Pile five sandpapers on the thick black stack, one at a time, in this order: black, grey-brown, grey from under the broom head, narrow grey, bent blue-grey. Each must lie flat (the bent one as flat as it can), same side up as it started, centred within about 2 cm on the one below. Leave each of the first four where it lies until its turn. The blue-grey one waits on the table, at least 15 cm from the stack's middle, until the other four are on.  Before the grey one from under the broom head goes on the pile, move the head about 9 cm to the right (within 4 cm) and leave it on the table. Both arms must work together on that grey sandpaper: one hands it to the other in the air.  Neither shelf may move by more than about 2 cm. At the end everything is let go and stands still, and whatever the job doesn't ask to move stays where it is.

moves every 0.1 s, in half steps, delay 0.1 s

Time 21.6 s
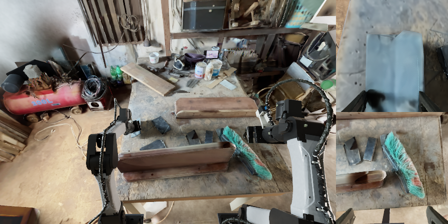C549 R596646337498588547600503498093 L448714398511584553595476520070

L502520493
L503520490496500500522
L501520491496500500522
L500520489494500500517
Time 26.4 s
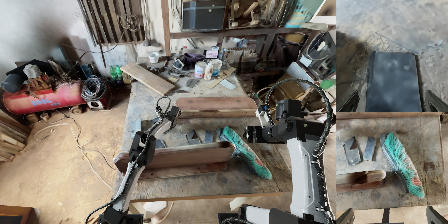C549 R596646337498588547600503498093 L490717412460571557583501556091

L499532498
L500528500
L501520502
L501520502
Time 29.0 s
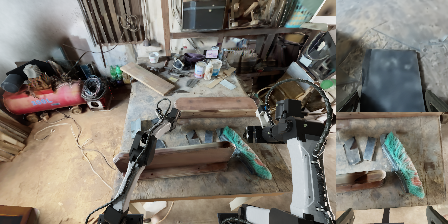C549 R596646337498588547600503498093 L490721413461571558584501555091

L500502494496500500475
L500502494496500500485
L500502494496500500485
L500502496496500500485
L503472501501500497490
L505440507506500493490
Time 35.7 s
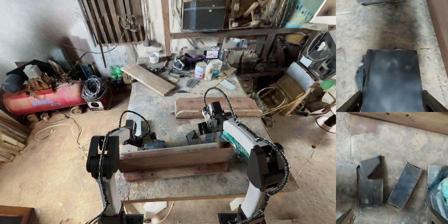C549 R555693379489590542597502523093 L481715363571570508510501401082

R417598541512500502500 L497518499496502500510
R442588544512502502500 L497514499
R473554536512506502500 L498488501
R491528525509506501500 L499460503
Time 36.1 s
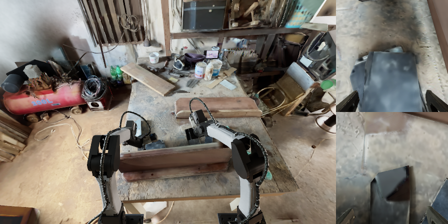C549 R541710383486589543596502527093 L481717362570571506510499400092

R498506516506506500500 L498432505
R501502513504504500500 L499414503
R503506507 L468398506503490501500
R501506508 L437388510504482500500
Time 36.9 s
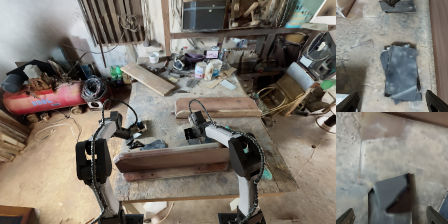C549 R541712385487587547597501525093 L464694367568571518526499403092

L400366447497470499500
L416376439497474499500
L458418448495484498500
L490452463495494498500
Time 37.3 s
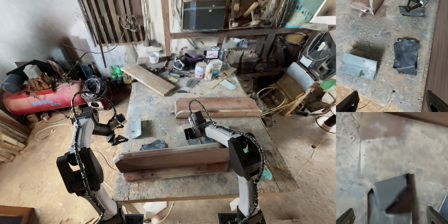C549 R541712385487588547597501525093 L444675363563571532544501410092

L510478477
L512484487
L510482492
L509484494
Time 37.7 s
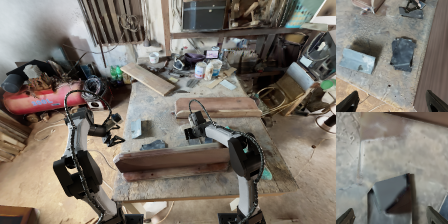C549 R541712385487588547597501525093 L443673359563571531546497411092

L507484497
L506484498505502502500
L502486499
L500492500
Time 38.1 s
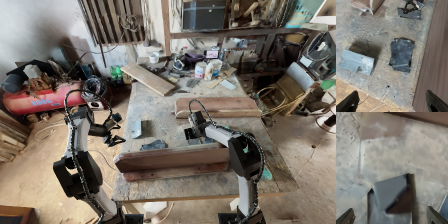C549 R541712385487588547597501525093 L444671359564571530545498411092

hold
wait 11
R496508501
R495516504499498498500
R494522507497496499500
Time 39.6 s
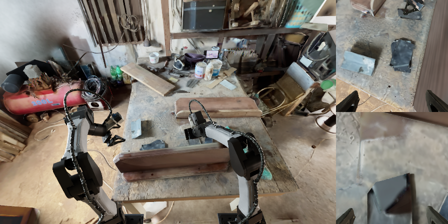C549 R541712385487588546597501525093 L444670359563571531545499411092

R494524511
R492510512
R491500514505496502500
R491496516508496503500
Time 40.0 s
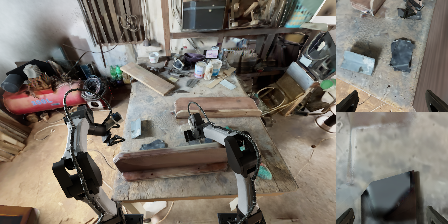C549 R541718385488590543597501525093 L444670359563571531545499411092

R491498516508496503500
R492506512
R494514507
R494518502
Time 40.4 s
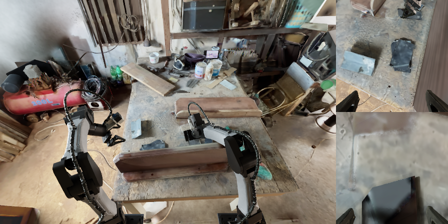C549 R540718386487588545597501525093 L444670359563571531545499411092

R496514500
R497510499
R498504501
hold
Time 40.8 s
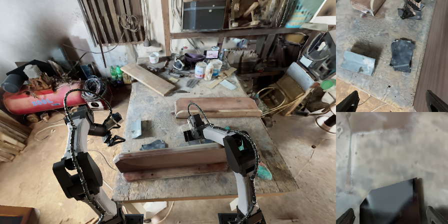C549 R540720387487588546597501525093 L444670359563571531545499411092

R497504499
R497504497
R497504497
hold
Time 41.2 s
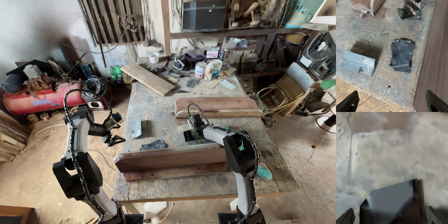C549 R540720387487588546597501526093 L444670359563571531545499411092

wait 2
R502502499
hold
R502508499
R499514498
R499514498
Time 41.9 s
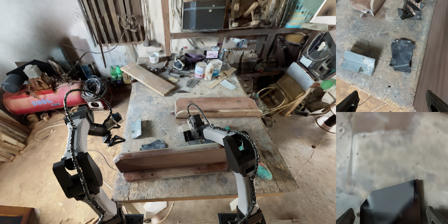C549 R540720387487587547596501527093 L444670359563571531545499411092

R501514497
R503514497
R504514494
R503512492
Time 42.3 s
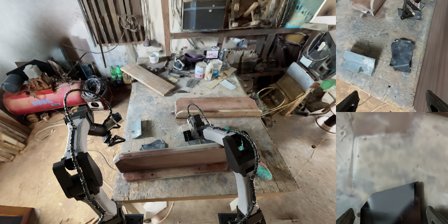C549 R540720388486587548596501527093 L444670359563571531545499411092

R503514492
R503514492495502498500
R503512492495502498500
R503512492495502498500
R504508494495502498491
R504502494495502498491
R506502493495502498466
R505502491495502498471
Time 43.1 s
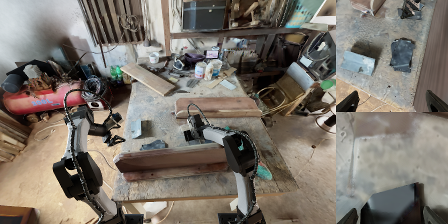C549 R539720388486587548596501527079 L444670359563571531545499411092

R505504491495502498484
R505502491495502498485
R505502491495502498485
R505502491495502498485
R503472497500502500490
R501442502507502502490
R498410507513502506490
R498378512521502509490
R461378505521488509490
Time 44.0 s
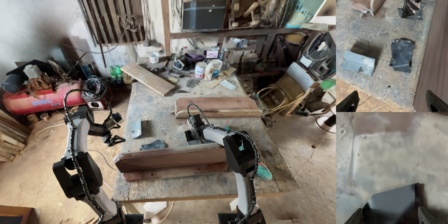C549 R540719387486587547596501527072 L444670359563571531545499411092

R422390494518474508490
R376414476513456506490
R343426463508442503490
R330428461508434503490
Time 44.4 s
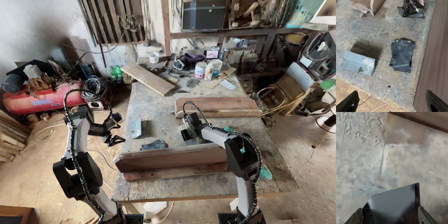C549 R529711383479585547592501539072 L444670359563571531545499411092

R332440461505434502490
R339458456501434497490
R343464450499434496490
R346462447499434496490
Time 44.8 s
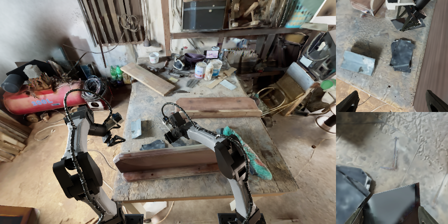C549 R502707377464585538573501568072 L444670359563571531545499411092

R351460443499434496490
R375460450497442499490
R397466457497450497490
R435488461497464497490
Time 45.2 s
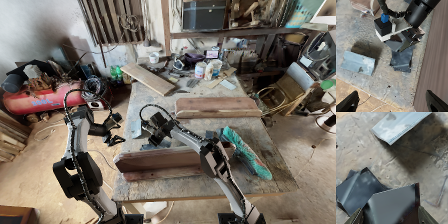C549 R477705371455586524548500588072 L444670359563571531545499411092

R458510463497472497490
R484508470495482498490
R490490487498488501490
R488470496502494506490
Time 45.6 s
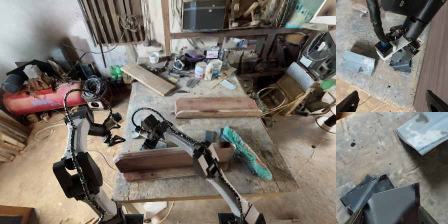C549 R472710366456588515537502593072 L444670359563571531545499411092

R485454500506496509490
R486452501506496509490
R486452501506496509490
R486456501506496509490
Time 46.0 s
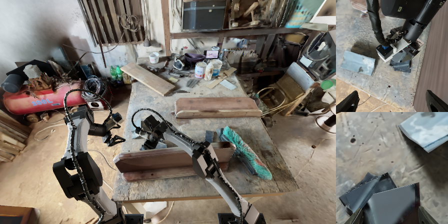C549 R472710366456589514535503593072 L444670359563571531545499411092

R491472499504498505490
R497484497
R499484498
R500484500
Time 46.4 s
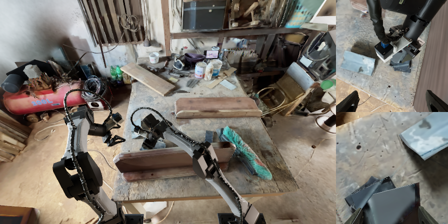C549 R470708366454588515534502594072 L444670359563571531545499411092

R501484502
R501486502
R501486502
R501486502
R501490502
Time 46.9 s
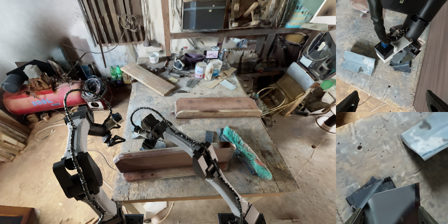C549 R470707366454587515534502594072 L444670359563571531545499411092

R501496502
hold
R503506501
R503508501
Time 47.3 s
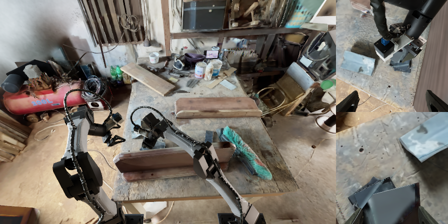C549 R470705366453587516534502594072 L444670359563571531545499411092

R503506501
R503506501
R503506501
R501506502
R501506502
R500518500
R497528499
R497540499
R492536501
R486530503
R484526504505500507490
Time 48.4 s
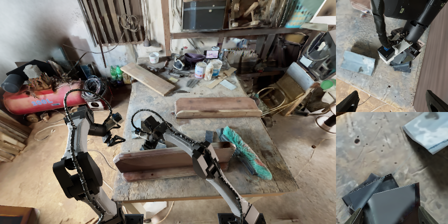C549 R471712365455588513534503594072 L444670359563571531545499411092

R484524504504500505490
R486520503504500505490
R483504507507500506490
R487508505504500505490
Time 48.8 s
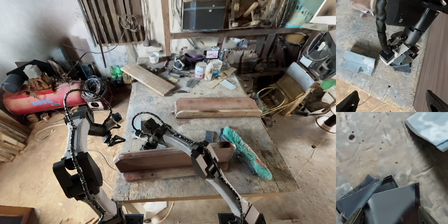C549 R471716365455588514534503594072 L444670359563571531545499411092

R490504502
R490502502
R492504501503500501522
R492504501503500501522
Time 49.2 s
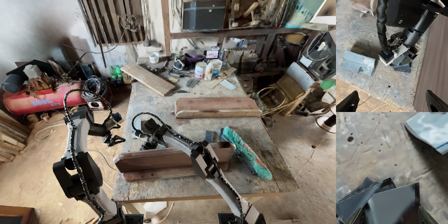C549 R470717365454588515534502594074 L444670359563571531545499411092

R494504500501500502517
R494504500
R496504500
R498506501
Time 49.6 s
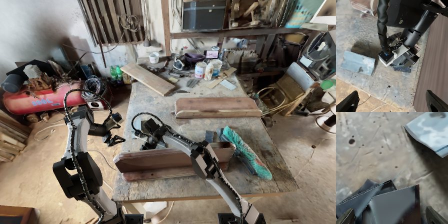C549 R469716365453587515533502594092 L444670359563571531545499411092

R500482500
R500456500
R500434500
R500422500
R540456514490516495472
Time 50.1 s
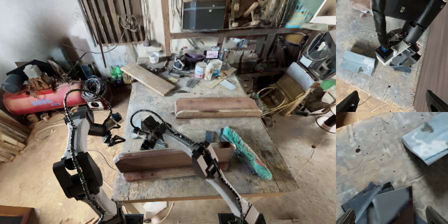C549 R468708366451585517533500594092 L444670359563571531545499411092

R579496527479530489472
R632530541466548483484
R667514563464562484500
R685488571466572490500
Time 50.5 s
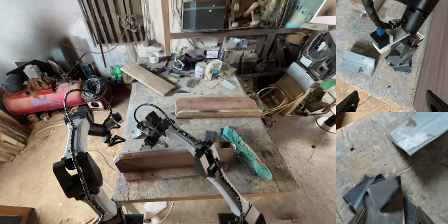C549 R477707370456588516545507589065 L444670359563571531545499411092

R683462566470576495500
R677456544471578496500
R673462531468576495500
R675472513466578496500
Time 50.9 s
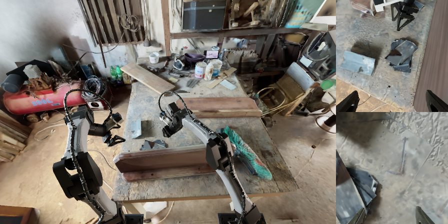C549 R505705382466592517575516564065 L444670359563571531545499411092

R680480504464580495500
R684484488462582496500
R682476482464584495500
R680474466464586495500
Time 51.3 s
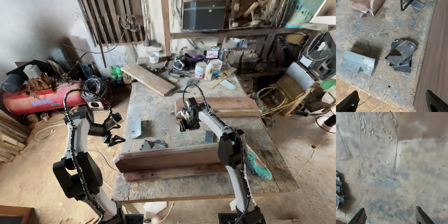C549 R532703386473595514594523526065 L444670359563571531545499411092

R678474456464586495500
R673476438463588498500
R670476429463590498500
R665476411461592498500
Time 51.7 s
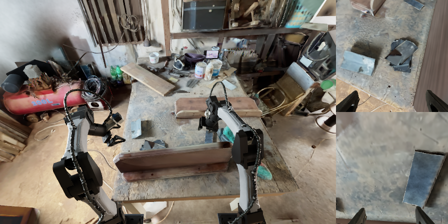C549 R560700382479597509595523479065 L444670359563571531545499411092

R658476404460594496500
R648476386458596497500
R640476376456598498500
R619478371459592499500
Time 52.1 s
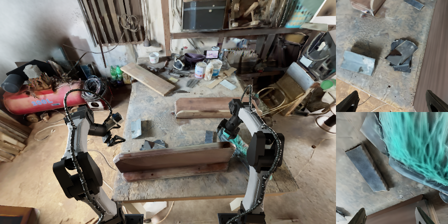C549 R585698371481598502574516434065 L444670359563571531545499411092

R599478375461586498500
R558482408470558499500
R524486441478532500500
R505490464485514500500
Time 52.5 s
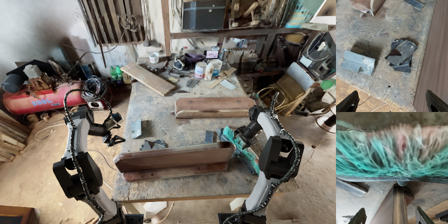C549 R601696358480598496542505410065 L444670359563571531545499411092

R496492469487506501500
R498492468487504501500
R496492469487504501500
R498494473489502500500
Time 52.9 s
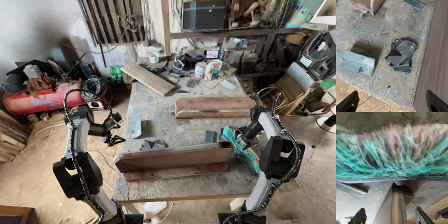C549 R601696357480598495539503408065 L444670359563571531545499411092

R501494480493502498500
R502496488
R502498495
hold
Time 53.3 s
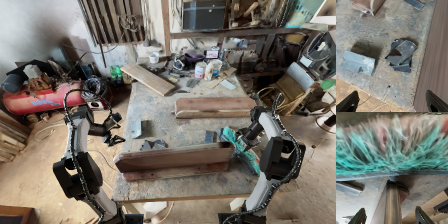C549 R601695354480598491538500407065 L444670359563571531545499411092

hold
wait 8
R496538500500494500500
R490574495500490500500
R487594494502488499500
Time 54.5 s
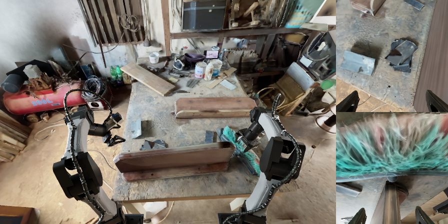C549 R601697353480597490538498407065 L444670359563571531545499411092

R486592503506486500500
R490578517510488498500
R492568523512492497500
R496548523510494498500
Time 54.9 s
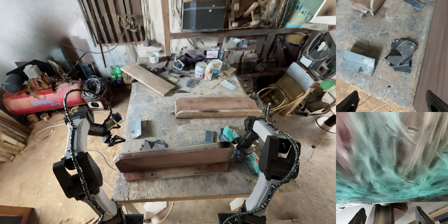C549 R598710349480597487541497409065 L444670359563571531545499411092

R498534518506496500500
R500522515504496500460
R499520509500496500460
R498518507498496501460
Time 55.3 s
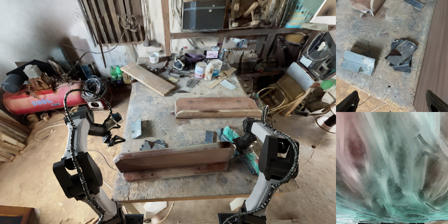C549 R598713351481598491542500409036 L444670359563571531545499411092

R498518505498496501474
R498516505498496501476
R498516505498496501476
R498516505498496501476
R502492506
R506466504
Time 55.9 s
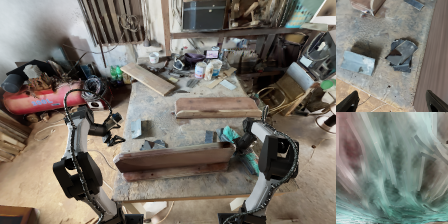C549 R598713351481598491542500409024 L444670359563571531545499411092

R537462502
R570460498
R598468494
R615476487
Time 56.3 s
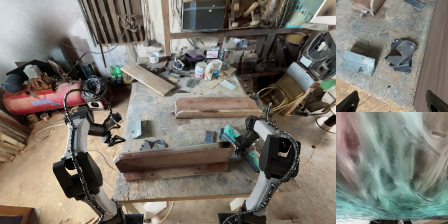C549 R603711353480598491543500410024 L444670359563571531545499411092

R606484486
R592488488498494501490
R561498491498492501490
R538508492500494500490
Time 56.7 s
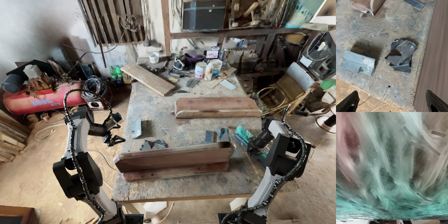C549 R620711352480598491541500409024 L444670359563571531545499411092

R517516493
R509528494
R509528494
R507522497
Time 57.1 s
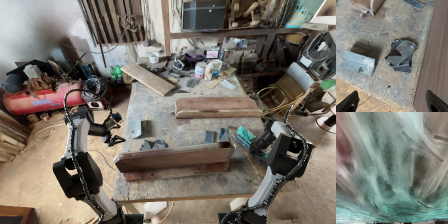C549 R623713351481598491544500410024 L444670359563571531545499411092

R507518497
R507518497
R507518497
R507518497
R507518497
R507518497
R507518497498500501522 L528512521502504499500
R507518497498500501522 L554526543502508499500
R507518497498500501519 L593542567504514499500
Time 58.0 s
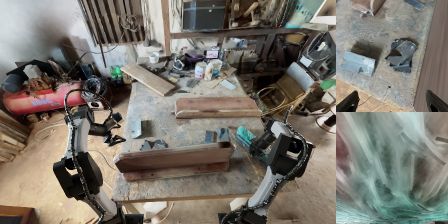C549 R623713351481598491544500410035 L446671360564571530544499410092

R508512499 L616552581506514498500
R510478498 L628554581507512495500
R510448498 L632548579509510494500
R508416499 L637542569510508494500
